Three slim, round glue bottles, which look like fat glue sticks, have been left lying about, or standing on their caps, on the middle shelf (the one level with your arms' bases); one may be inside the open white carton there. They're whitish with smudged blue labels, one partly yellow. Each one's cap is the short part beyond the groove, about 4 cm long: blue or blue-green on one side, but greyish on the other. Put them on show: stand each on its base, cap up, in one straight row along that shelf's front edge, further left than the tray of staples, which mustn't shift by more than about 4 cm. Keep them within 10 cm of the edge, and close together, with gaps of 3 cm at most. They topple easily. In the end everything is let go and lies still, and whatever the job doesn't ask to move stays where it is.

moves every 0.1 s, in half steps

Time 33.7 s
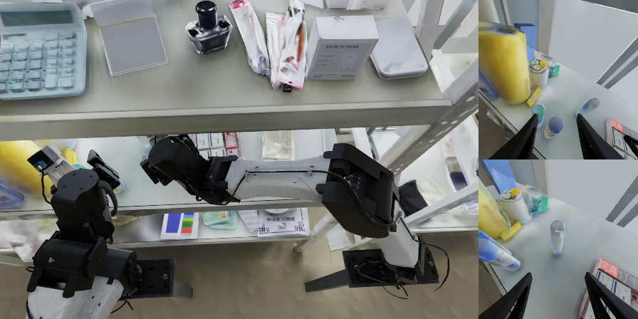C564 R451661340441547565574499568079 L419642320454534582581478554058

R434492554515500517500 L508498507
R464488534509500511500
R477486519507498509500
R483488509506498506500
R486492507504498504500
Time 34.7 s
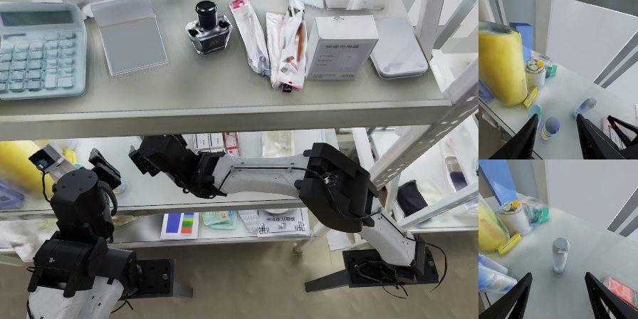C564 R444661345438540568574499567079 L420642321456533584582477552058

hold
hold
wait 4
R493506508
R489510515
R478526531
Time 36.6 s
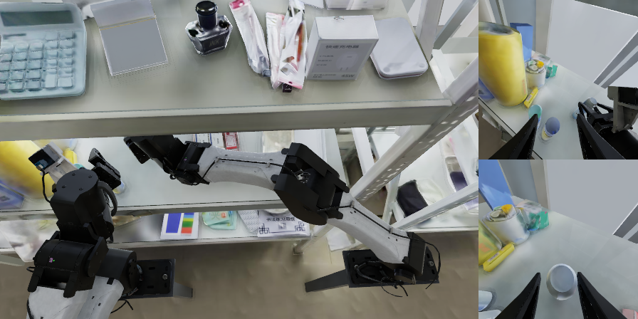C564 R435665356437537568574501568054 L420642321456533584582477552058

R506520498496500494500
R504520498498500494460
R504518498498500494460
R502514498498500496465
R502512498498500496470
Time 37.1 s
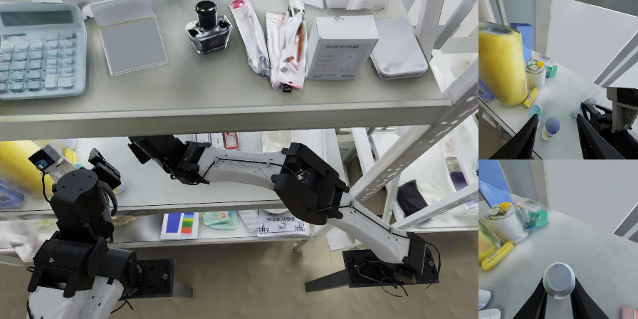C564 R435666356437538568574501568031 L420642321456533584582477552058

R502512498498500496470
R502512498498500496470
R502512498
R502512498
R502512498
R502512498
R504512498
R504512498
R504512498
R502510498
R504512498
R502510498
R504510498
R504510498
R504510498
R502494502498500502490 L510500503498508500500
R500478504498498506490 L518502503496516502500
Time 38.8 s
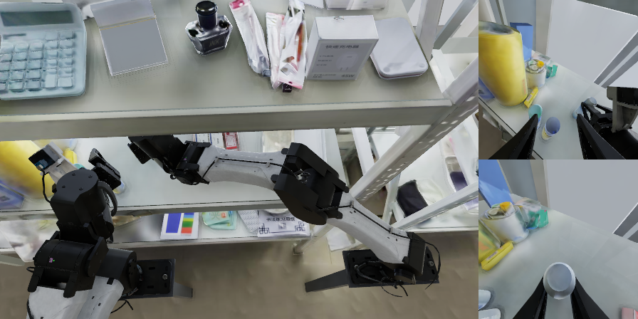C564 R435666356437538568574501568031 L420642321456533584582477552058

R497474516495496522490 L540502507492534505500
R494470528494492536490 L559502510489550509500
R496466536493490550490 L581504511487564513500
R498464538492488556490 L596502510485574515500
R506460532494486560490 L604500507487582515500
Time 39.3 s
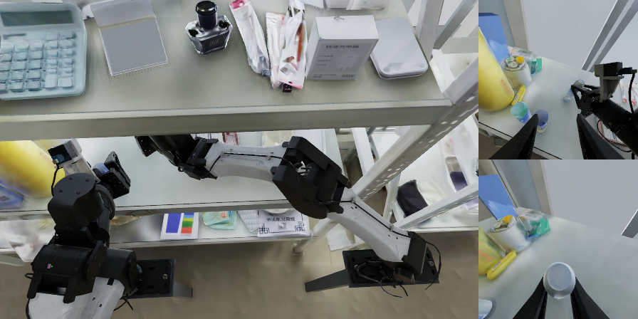C564 R436666362429528565570517569031 L430645322479539590595485529058

R510454525494486560490 L608494501489586517500
R521446515494488562490 L611490495491588517505
R531436510494492562490 L615490491493590518505
R556422500486506559490 L613492487493592516500
R577404491480520557490 L611494483495592514500
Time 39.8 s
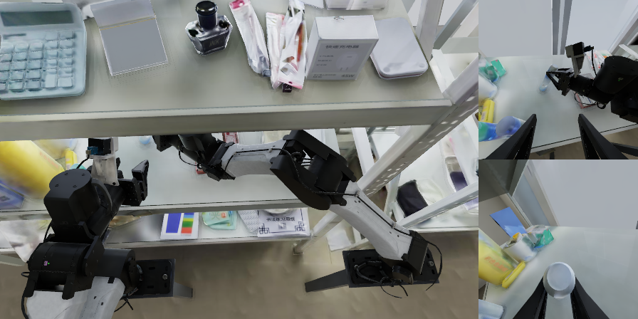C564 R444667365423512563561542567031 L446647321517547586598495483063

R596390476473534548490 L610492479497592512500
R606374475471544542490 L612488475501596510500
R613360461473544542490 L608486473504596506500
R613348453477540545490 L602484471506596504500
R612338445481530551490 L594484468508592501500
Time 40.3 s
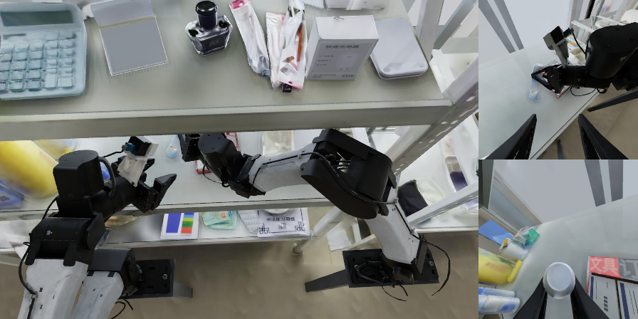C564 R466669356437526573571557541031 L462650319554555564577497437063

R500500500500500500490 L500500500500500500500
R500500500500500500490 L500500500500500500500
R465492518508496505490 L496496502
R492490499 L508496501
R496490498 L508498501498504498500
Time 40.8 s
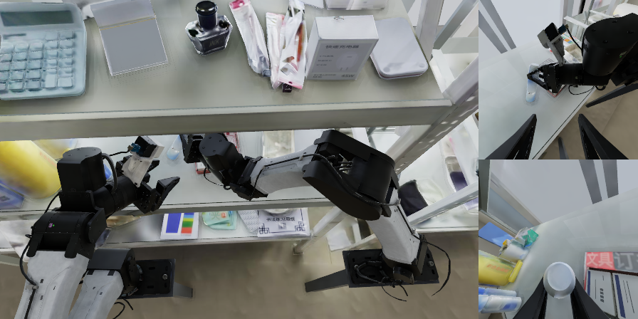C564 R467669355438526574571559538031 L463652318555557561576498435063

R496490498 L508492501
R498490498 L508490501
R498490498 L506490500
R498490500 L506490500
R498490500 L506490500
R498490500 L506494500
R498490498 L500498500500500500500
R498490498 L498500500
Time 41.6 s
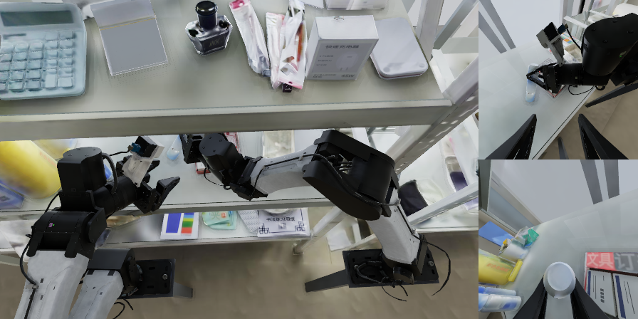C564 R467669355438526574571558539031 L463652318555557561575497434063

R498492500
R500492500
R500492500
R500492500
R498492500
R500492500
R500492500
R500492500
R500492500
R500492500
R500494502
R500494502
R500494502
R498494500
R500496502
R502500502500502502490
R502504504
R502504502
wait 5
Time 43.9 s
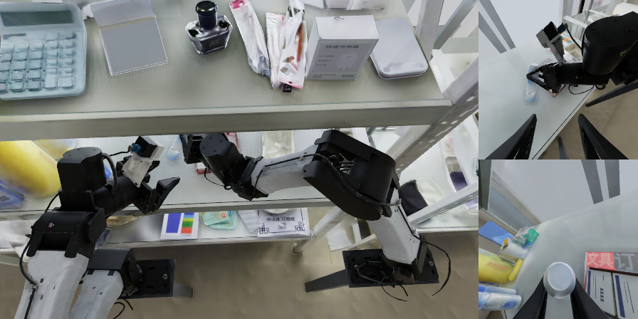C564 R467669355437526573571558540031 L463652318555557561575498434063

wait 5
R494498496500500502490
R489494489500500506490
R481486477499498510490
R476476470501498514490
R475460454499498522490 L504498498
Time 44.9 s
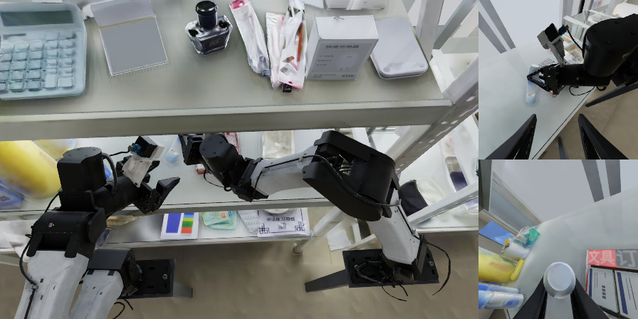C564 R466669353437526573570560539031 L463652318555557561575498434063

R478442444498498530490 L506498494500502498500
R509424452494506534490 L515494491500510498500
R540404465488512537490 L523494487500520498500
R561390458486512537490 L537492482502534496500
R567380448485510539490 L549492479502546494500
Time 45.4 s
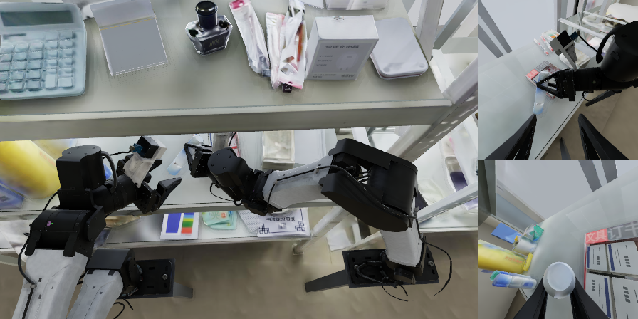C564 R473666342435528571564570531031 L465650317560556558570499429063

R568384434487504539490 L551494479505550492500
R567398426488500537490 L549490479507550492500
R566410438488498535490 L539490482509540493500
R565414448488498533490 L533488484509532493500
R548422463490498531490 L525490488507524492500
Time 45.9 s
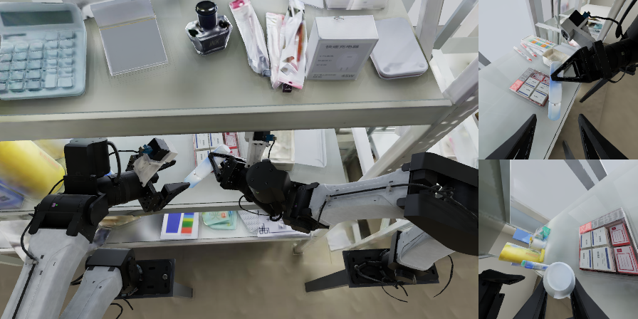C564 R489655330431526568554580524031 L471649315572553544553500415063

R532430468492496528490 L519492489502518494500
R509444479497496522490 L514494493500512494500
R499456484499496518490 L510496493500508496500
R491460489501496516490 L510500493500506496500
R491458491503498514490 L509500493498506496500
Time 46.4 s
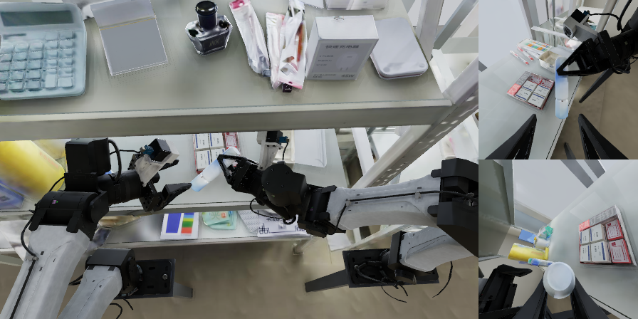C564 R493653327430526566550584521031 L473648315575552542549500413063

R490454493503498514490 L508500495498506496500
R490454495503498514490 L504502496
R490456497503500514490 L502502498
R492464499503500512490
R492472499503500508490
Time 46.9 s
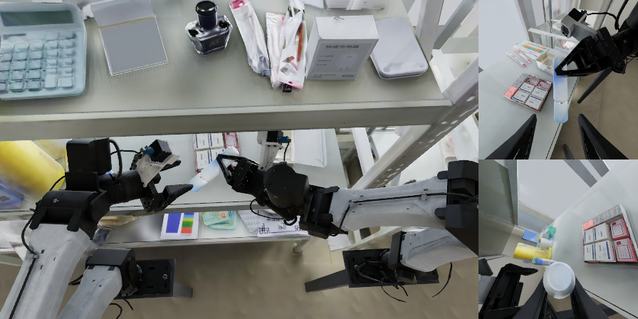C564 R492650326428523566547585522031 L474648314577551540546499411063

R494476504503500508490
R494478504504500506490
R496484504
R498492502
hold
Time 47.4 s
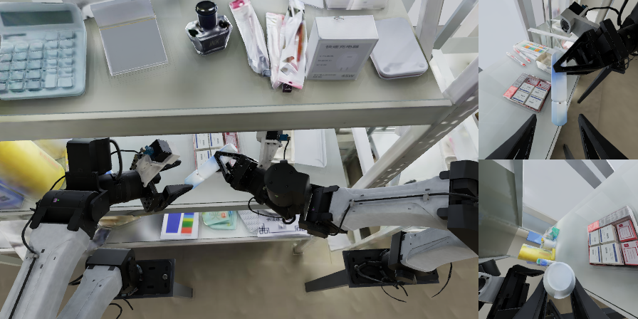C564 R491647326427520566544587523031 L474648314577551540546499411063

hold
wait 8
L508506503
L516510507
L533516516500496498500
L542524527500490498500
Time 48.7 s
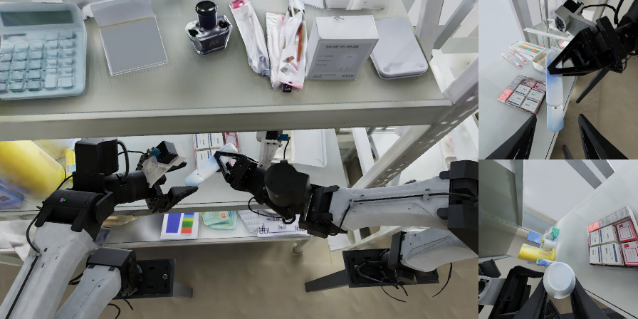C564 R491647326427520566545586523031 L476649314578551537544499410063

L544526537500488498500
L537520546504484496500
L527512548506484496500
L519504541508486497500
L510494533508488497500
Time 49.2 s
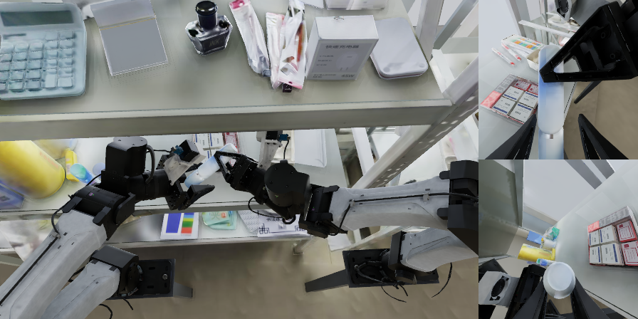C564 R491647326427520566545586523031 L484656317577553535544495411063

L504490526508488497500
L501492518506490498500
L499496514504492498500
L499498510504494500492
L499498510504494500492
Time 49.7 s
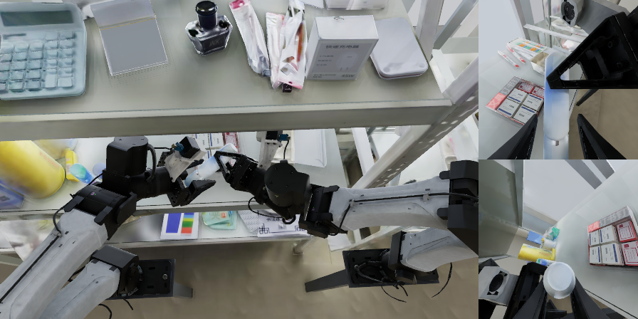C564 R491647326427520566545586523031 L485655319577551539547497412058

L499500508504496500495
L500500506
hold
hold
L500498500500500500460
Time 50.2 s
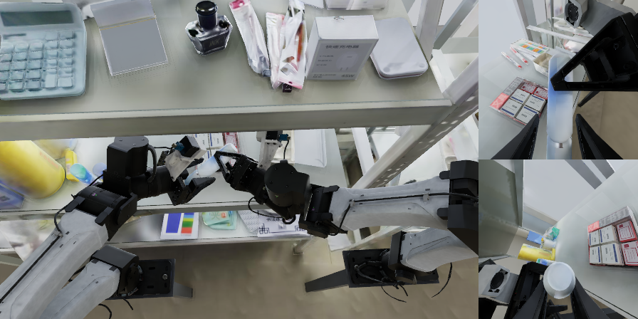C564 R491647326427520566545586523031 L485655320576550541549498413046

L500500498500500500460
L500500498500500500464
L498500500500498500470
L498500502500498500470
L498502502500498500470
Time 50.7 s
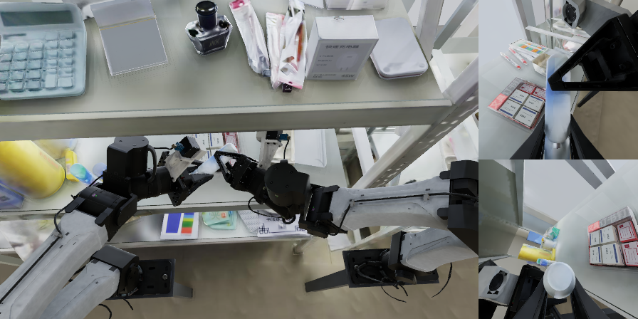C564 R491647326427520566545586523031 L485655320577550541548498412031

hold
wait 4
R502502500500502500532
R502502500500502500532
R500502500500502500526
L502494498
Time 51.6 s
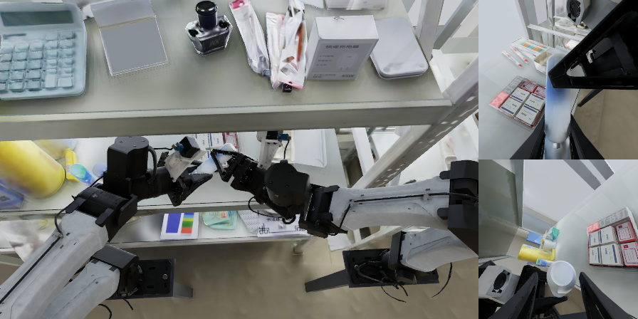C564 R491647326428520566545586523062 L484656320575551542550498413031

L502494498
L502494498
L504494496
R511500489 L504494496
R521496479 L504494496
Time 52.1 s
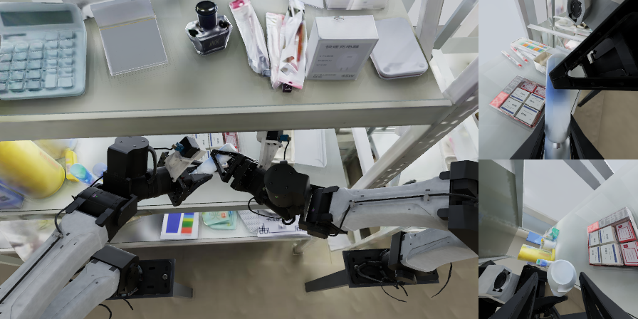C564 R491647326428520567545586523062 L485656320575551542550498413031

R543492461 L498498500503502508490
R561488452 L492504501505502518490
R559494456 L478512505510500539490
R550504467496502494500 L465518510514500555490
R531516484497502492500 L449530509515502573490
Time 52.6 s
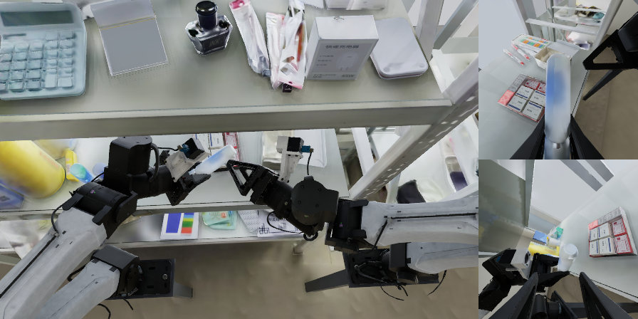C564 R500642317426516566541588525062 L483656320570557542548506413031

R520524493497502490500 L433540508515502585490
R512528499497502490500 L420544503512504593490
R508524499497500490500 L410540500512506597490
R508522497497500492500 L404534500510508599490
R506520496499500492500 L400528500510510599490
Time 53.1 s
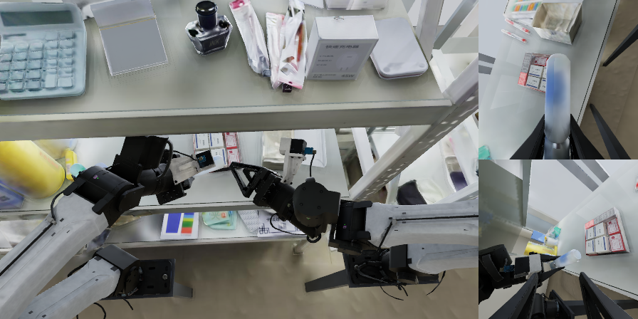C564 R502643317427518566543587523062 L472661321534582546531536412031

R506514498 L400522500508512599490
R504508498 L398516501508514601490
L398508503506514601490
L397502507504514600490
L395496509501514602490
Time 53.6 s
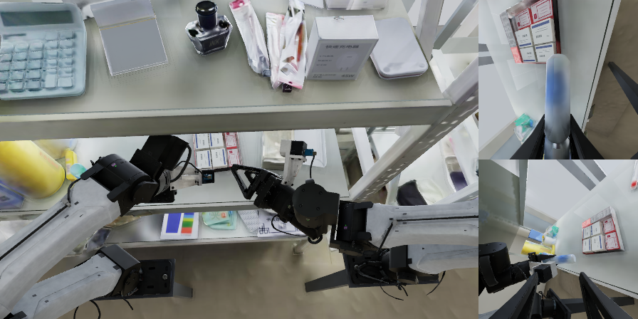C564 R502645316428520566545586523062 L458664321492588546499546411031

L395492509497514602490
L395488509493512602490
L395484511489512604490
L399480511483514603490
L403478512479514603490
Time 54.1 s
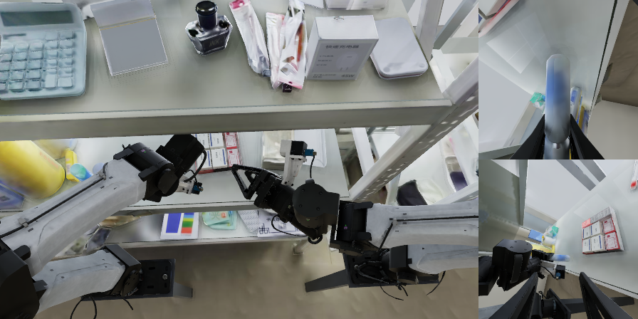C564 R502645316428520566545586523062 L444667324451576543469531410031

L411478510478514597490
L419480509478514593490
L433488506481512575490
L446498501486510561490
L458504495489508543490
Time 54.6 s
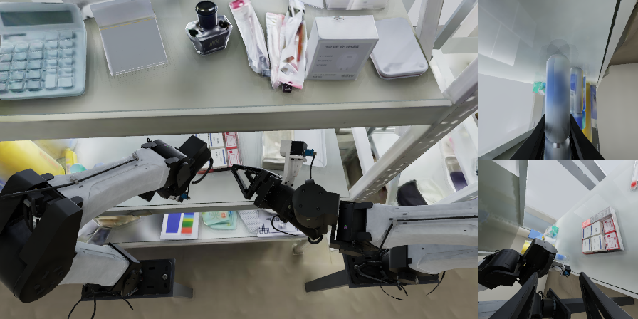C564 R502645316428520566545586523062 L435669326428557540456507410031

L466506494492506534490
L472496496494504526490
L474490494496504524490
L474486492494502524490
L475486490494502524490
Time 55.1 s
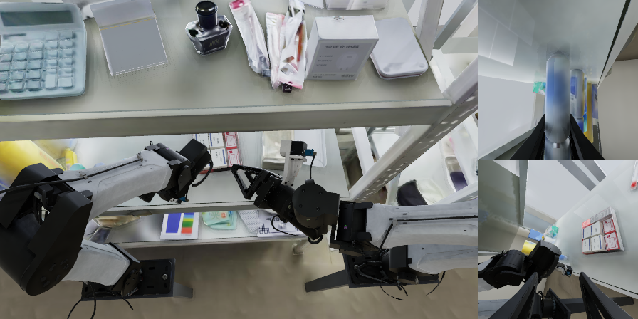C564 R502645316428520566545586523062 L435671327427555540455506411031

L475486490492502524490
L475486490492502524490
L477488488493502522490
L481490491493502518490
L488492493495502512490
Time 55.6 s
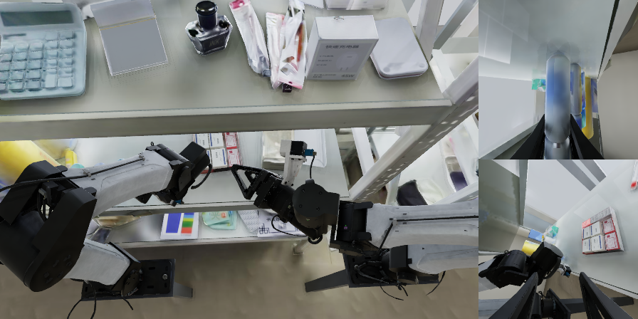C564 R502645316428520566545586523062 L432670326423550540454500411031

L494494498498502506490
hold
hold
hold
hold
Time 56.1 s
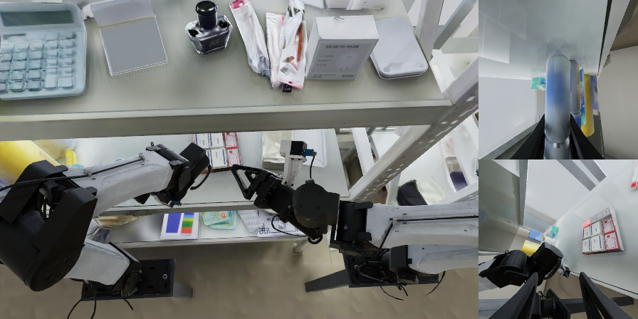C564 R502645316428520566545586523062 L431669325422548540453498412031

L502502500500500498532
L502502500500500498532
L502502500500498498527
hold
hold
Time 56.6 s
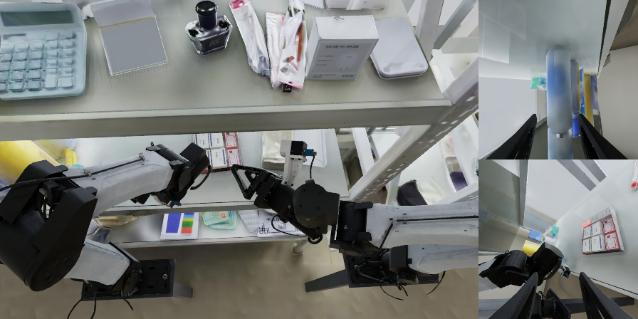C564 R502645316428520566545586523062 L431669325422548540453498412062

hold
hold
L510498497
L518494493
L535484480
L550478467500500494500
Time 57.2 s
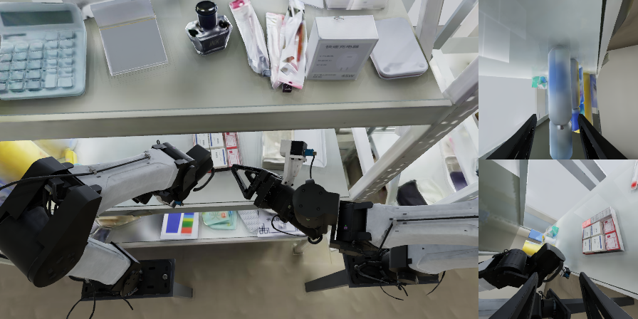C564 R502645316428520566545586523062 L434667325422548541453498412062

L549476449
L540474434
L524478435496492500500
L512480443498490502500
L501486460498490502500
